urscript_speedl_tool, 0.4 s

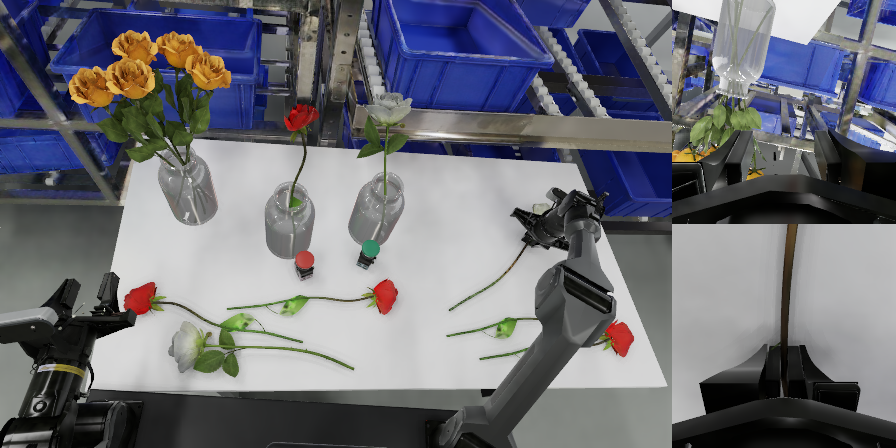R 593 827 434, 13 98 17, -80 0 60, 5. L -299 635 208, -8 24 97, -97 22 -13, 48. Camera 845, 11 88 47, 99 -13 0

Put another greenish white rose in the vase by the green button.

speedl(in_tool([-0.065, 0.033, -0.256, 0.02, -0.46, -0.14]), a=5) # right
rq_move(255) # right
speedl(in_tool([0.000, 0.000, 0.000, 0.00, 0.00, 0.00]), a=5) # left
rq_move(111) # left
